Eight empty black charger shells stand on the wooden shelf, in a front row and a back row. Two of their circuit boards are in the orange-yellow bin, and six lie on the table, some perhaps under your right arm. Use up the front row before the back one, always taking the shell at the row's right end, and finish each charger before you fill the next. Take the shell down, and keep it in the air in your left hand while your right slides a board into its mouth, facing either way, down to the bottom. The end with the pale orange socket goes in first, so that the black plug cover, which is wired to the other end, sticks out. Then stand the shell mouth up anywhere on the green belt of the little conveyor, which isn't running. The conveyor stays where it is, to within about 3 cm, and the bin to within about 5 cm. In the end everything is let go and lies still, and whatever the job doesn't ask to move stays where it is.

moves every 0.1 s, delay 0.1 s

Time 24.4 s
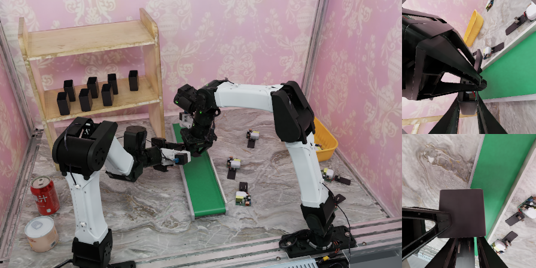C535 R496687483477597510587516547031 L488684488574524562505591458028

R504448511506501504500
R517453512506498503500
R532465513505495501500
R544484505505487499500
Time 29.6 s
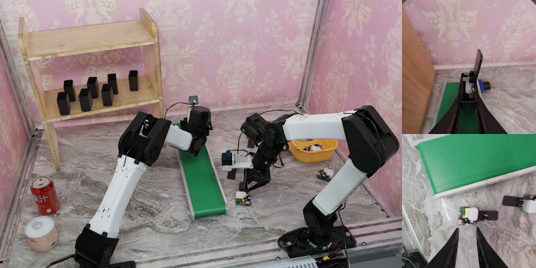C535 R539700461467594506507496600031 L494691544487524596599501514028

hold
L502500499
hold
hold
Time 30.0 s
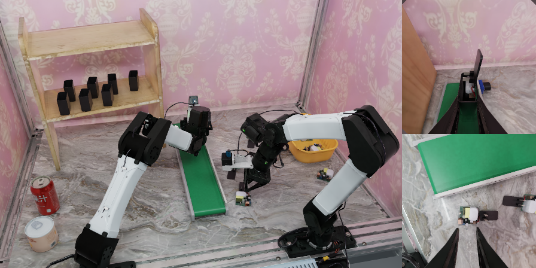C535 R539700461467594506507496600031 L494691544487523596599501513028

hold
hold
R500500500500500500529 L501505500
R500500500500500500529 L501509500
R498509501500502500515 L501512499
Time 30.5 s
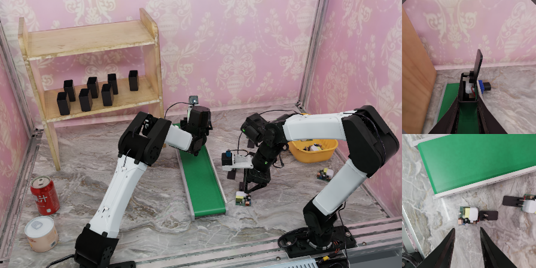C535 R539700461467594506507496600059 L494691545487523596599501513028

R496517501500503500500 L501514499
R495521502500504500500 L500512499
R494520504500505500500 L500511499
R492516505501504500500 L500511498
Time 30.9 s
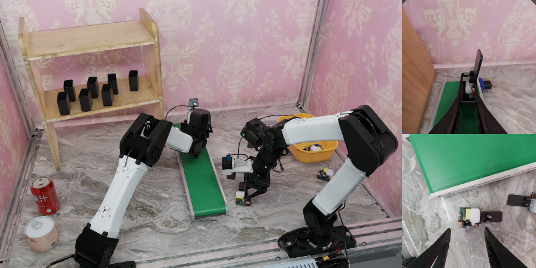C535 R539705460468594506509497600059 L494694545487523596599501513028

R492514505501504500500 L500512498
R494512504501503500500 L499513498
R495511504 L499514498
R496511503 L499513498
